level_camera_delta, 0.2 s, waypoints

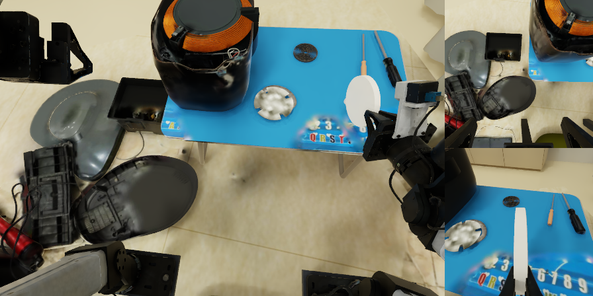R 271 444 250, -12 40 91, 99 3 12, 11. L -249 251 235, 5 88 47, 100 0 -10, 95. Camera 560, -6 92 39, 100 6 0

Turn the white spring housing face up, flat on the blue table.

R498501516502484439489
